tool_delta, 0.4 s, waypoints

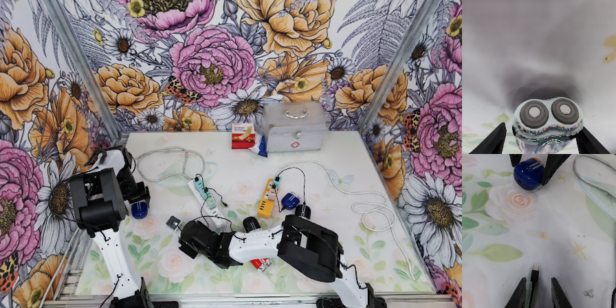R -162 844 364, -61 59 53, 53 -19 83, 27. L -344 853 461, 10 97 -24, 92 0 39, 71. Camera 881, 0 76 65, 100 0 0

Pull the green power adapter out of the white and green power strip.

R488498510502498498501 L501501504500501500501
